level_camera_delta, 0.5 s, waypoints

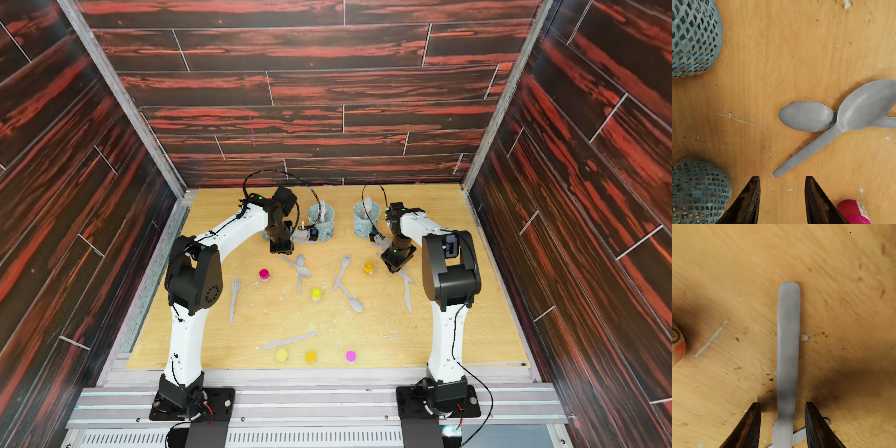R 185 868 503, 0 100 -2, 72 1 70, 32. L -165 816 546, 12 98 16, 5 15 -99, 31. Camera 881, -1 78 62, 100 1 0

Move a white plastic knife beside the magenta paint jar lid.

R500504502501501500487 L491504491490554512500
